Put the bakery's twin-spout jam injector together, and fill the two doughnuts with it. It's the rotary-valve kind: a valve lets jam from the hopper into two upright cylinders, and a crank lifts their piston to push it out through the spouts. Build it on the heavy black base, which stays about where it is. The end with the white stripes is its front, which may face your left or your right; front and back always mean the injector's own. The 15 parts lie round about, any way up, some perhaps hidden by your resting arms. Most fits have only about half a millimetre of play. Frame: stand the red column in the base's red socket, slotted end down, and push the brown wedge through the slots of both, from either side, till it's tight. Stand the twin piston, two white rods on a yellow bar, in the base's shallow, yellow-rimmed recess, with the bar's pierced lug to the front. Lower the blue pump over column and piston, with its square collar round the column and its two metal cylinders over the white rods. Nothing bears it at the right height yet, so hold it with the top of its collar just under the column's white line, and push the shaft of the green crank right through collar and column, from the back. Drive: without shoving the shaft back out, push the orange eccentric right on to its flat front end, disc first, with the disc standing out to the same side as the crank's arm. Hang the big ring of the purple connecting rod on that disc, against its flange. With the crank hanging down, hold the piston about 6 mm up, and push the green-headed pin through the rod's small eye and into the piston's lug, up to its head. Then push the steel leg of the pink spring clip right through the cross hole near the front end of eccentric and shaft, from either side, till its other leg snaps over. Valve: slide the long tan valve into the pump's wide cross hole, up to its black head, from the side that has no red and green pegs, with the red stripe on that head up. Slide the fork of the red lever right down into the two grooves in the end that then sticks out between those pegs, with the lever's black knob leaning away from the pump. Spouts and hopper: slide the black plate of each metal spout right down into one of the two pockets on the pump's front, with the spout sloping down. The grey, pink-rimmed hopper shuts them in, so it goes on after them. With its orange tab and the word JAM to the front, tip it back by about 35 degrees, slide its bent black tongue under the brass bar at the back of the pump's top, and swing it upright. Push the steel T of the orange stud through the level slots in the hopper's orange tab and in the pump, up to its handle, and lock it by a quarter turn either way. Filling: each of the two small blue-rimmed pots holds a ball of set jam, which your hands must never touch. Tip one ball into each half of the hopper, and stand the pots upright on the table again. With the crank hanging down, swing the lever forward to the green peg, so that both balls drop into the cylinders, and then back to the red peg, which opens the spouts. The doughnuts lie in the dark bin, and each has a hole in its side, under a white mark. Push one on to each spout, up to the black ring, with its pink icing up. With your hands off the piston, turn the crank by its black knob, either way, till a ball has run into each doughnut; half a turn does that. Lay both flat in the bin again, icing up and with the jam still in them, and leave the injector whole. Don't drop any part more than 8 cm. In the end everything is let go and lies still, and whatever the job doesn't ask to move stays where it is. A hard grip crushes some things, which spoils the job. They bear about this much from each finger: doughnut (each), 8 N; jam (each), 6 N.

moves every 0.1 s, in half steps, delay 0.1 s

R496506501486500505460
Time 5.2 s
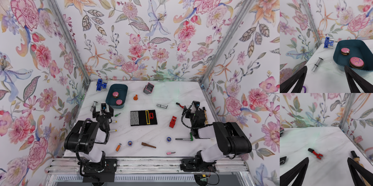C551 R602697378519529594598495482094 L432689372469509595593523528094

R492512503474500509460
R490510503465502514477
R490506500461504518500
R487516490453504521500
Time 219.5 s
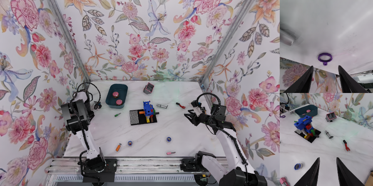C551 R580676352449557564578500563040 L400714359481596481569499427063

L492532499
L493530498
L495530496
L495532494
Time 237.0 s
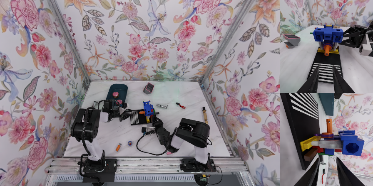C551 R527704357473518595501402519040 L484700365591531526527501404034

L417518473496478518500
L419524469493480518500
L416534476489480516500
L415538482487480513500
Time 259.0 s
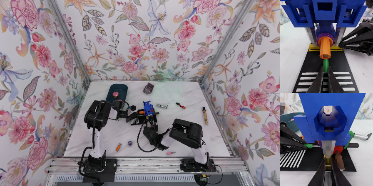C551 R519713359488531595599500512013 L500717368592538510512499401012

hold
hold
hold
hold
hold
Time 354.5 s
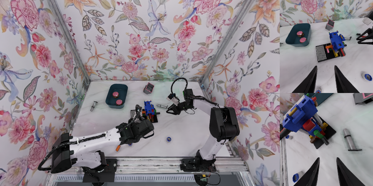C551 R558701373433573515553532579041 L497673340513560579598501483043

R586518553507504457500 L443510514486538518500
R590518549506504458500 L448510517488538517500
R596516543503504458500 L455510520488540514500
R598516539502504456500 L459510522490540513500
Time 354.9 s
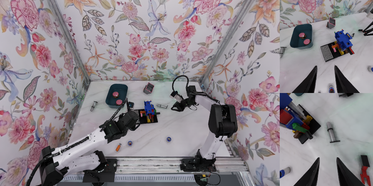C551 R570704381448583519560519578041 L484671344519564574596504472043

R571510527500500467500 L480516513491534512500
R571508521500500467500 L483516511493534508500
R579508521499500466500 L481516512494534505500
R595508526498500461500 L461512522497530502500
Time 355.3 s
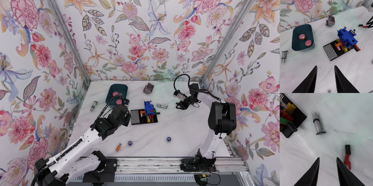C551 R581706385462590520564510577041 L477672348524568569593506463043

R577504522499500468500 L479508516498528501500
R578504516496500468500 L475510514502532499500
R581504511493498468500 L467514515502536496500
R571502511495498471500 L467512515504530495500
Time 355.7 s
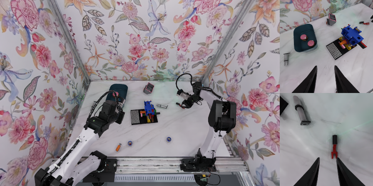C551 R592707389475595519565502576041 L467673351528569567590505457043

R552500506497498480500 L474510509507534492500
R529500498497498487500 L490510503510538490500
R514496499498498491500 L482512503512534489500
R510496503498498494500 L491506504513530490500
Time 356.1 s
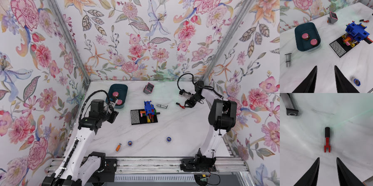C551 R598707389481597518566498575041 L458675352535568564587502451043

R507496502498498494500 L501500502516530491500
R508494504 L504500502517526489500
R505496504 L500502503516522491500
R504498502 L500500503516520491500
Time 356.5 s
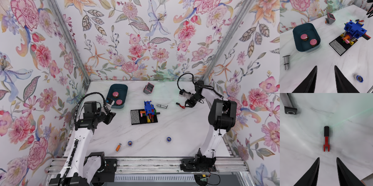C551 R599707389483597518565497576041 L456677351542565563584500445043

L501496504516520491500
L501498504516518491500
L500502503514518492500
L504502505512516493500
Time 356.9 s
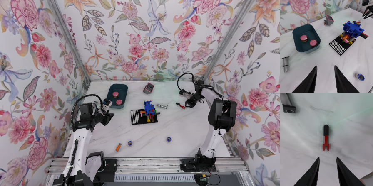C551 R599707389484597517565497576041 L453677351547561564581499442043

L508500507511514494500
L510500507509512496500
L509500508508510497500
L506502508508508497500
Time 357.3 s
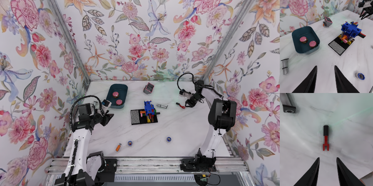C551 R599707389484597517565497576041 L454676351549559564580499440043

L504502509506506498500
L503502508505504496500
L502498506
hold
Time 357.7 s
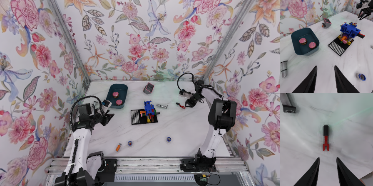C551 R599707389484597517565497576041 L454677352551557564578499438043

hold
hold
hold
hold
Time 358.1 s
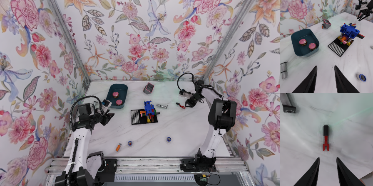C551 R599707389484597517565497576041 L454676352552556564578500437043

R494514502
R485528504499500498500
R484544505
R481554502
R485550497
R490542497
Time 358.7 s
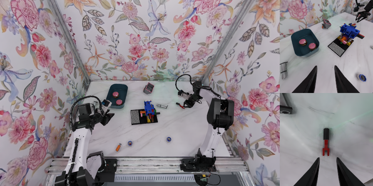C551 R597713390484597517564498577041 L454676352552556564578500437043

R493534500
R493532500
R493532498
R495526494
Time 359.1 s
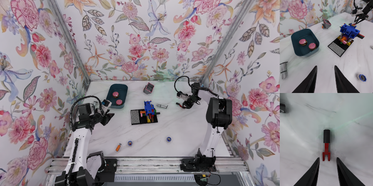C551 R596716391484597517564497577041 L454676352552556564578500437043

R495526494
R495528494
R494530492
R494528489493502498500
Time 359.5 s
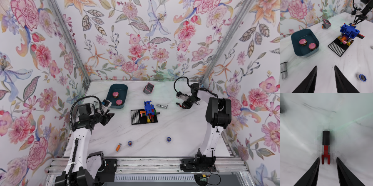C551 R596718392484597518564497576041 L454676352552556564578500437043

R494522489493502498500
R496516491
R497510492
R498508494
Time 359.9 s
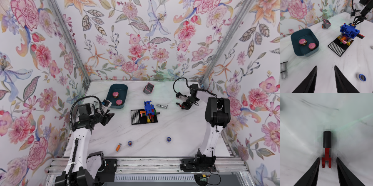C551 R596719392485597516564497576041 L454677352552556564578500437043

R498508494
R498508494
R498508494
R498506494
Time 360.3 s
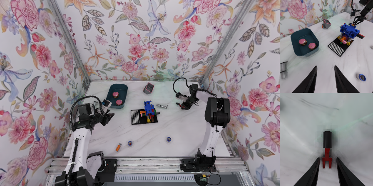C551 R595720391485598516565497576041 L454677352552556564578500437043

R499506496
R500504497
hold
hold
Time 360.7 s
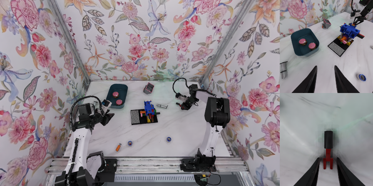C551 R595720391485598515565498576041 L454677352552557564578500437043

hold
hold
R503498500503500500460
R506496501503500500460
R507482500503500500480
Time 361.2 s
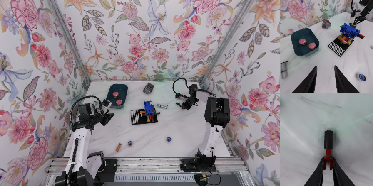C551 R595721391485598516565498576021 L454677352552557564578500437044

R506470498500500500480
R505450496500498500480
R506430495
R506432501
R505440504507498500490
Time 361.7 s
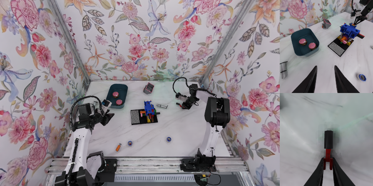C551 R595718390485598513565500576021 L454677352552557564578500437044

R505450504507498500490
R505454506509498498490
R506454508510498500490
R506454511512498499490
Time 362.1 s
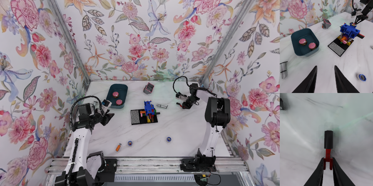C551 R595717389485598512565501576021 L454677352552557564578500437044

R506458511510500500490
R504472509507500500490
R501490504
R499504498
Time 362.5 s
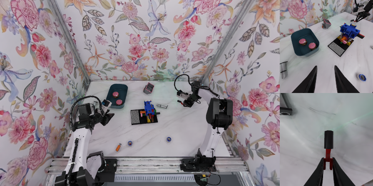C551 R596711391485597517565496576021 L454677352552557564578500437044

R498508497
R499508498
R499506498
R499506498
R499506498
R499506498
R499506498
R499506498
R499506498
R472492499502488506490 L515490506508512504506
R444476500507476512490 L530482513515524506506
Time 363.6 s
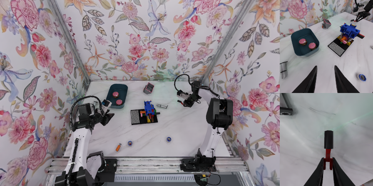C551 R596711391485598517564497576021 L454677352552557564578500437046

R444474500508476514490 L532480516515526506500
R426460499512470519490 L541466521523532507500
R416448496514466522490 L546454528530538507500
R431448495515470519490 L542456526529534505500
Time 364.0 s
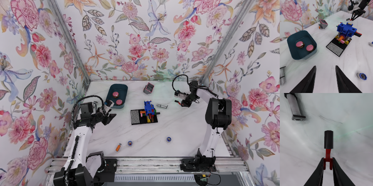C551 R588709391477596517555498584021 L459676353557556560570505429049

R424442490516468521490 L545450526532536506500
R420440488515466523490 L551450524535540506500
R432450487513470520490 L544454522531534504500
R425448481513468523490 L549454521534536505500
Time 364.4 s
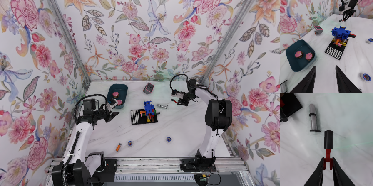C551 R578703390467593519542497591021 L465672356565552556558515420049

R420444478515466523490 L552454518536538505500
R431448479514470522490 L546458518531534504500
R425444474515468523490 L549456518532536503500
R423440471515464526490 L553454517535538503500
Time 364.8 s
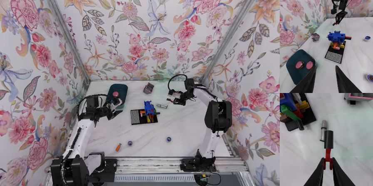C551 R569697388457588519529494596021 L470669358571548552545525415049

R435450474511470522490 L548458514531534501500
R429446469513468523490 L551458511534536502500
R426438466515466526490 L554456512537538502500
R437442470515470523490 L550460510533534500500
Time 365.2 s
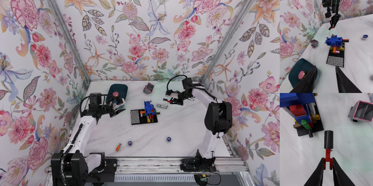C551 R560693385447583516515491598021 L477666360578544545531536412049

R432436464517468525490 L552460508534536499500
R431436459515466526490 L556460505537538499500
R441446462513470523490 L549464505532534499500
R436442456514468525490 L554462504533534497500
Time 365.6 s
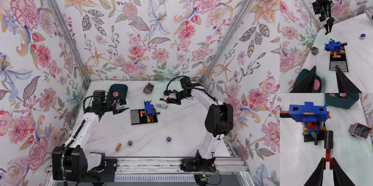C551 R551686381437577513502484599021 L484663360584539538517547414049

R434436453515466526490 L557462502536536498500
R444442457513472523490 L551464501532532496500
R442438451513470527490 L554464499535534496500
R442434446515468529490 L556464498536536495500
